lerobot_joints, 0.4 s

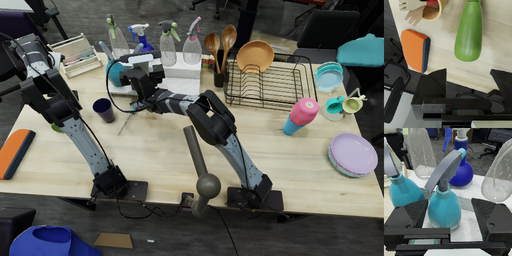R joints 54 138 103 16 35 9, 479 231 156, 92 30 -25, 31 -95 1, 92. L joints 39 127 120 -91 -19 26, 269 543 121, -31 17 -94, 17 -96 -23, 92. Camera -186 -20 849, 49 2 -87, 7 -100 1
{"right_j1.pos": 54.5, "right_j2.pos": 137.8, "right_j3.pos": 103.5, "right_j4.pos": 16.2, "right_j5.pos": 35.1, "right_j6.pos": 9.4, "right_grip.pos": 99, "left_j1.pos": 39.1, "left_j2.pos": 126.7, "left_j3.pos": 119.7, "left_j4.pos": -90.7, "left_j5.pos": -18.6, "left_j6.pos": 25.6, "left_grip.pos": 99}

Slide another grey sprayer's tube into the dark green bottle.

{"right_j1.pos": 56.9, "right_j2.pos": 120.1, "right_j3.pos": 86.7, "right_j4.pos": -8.3, "right_j5.pos": 26.5, "right_j6.pos": -0.1, "right_grip.pos": 79, "left_j1.pos": 41.0, "left_j2.pos": 132.1, "left_j3.pos": 123.8, "left_j4.pos": -91.1, "left_j5.pos": -17.6, "left_j6.pos": 25.2, "left_grip.pos": 100}
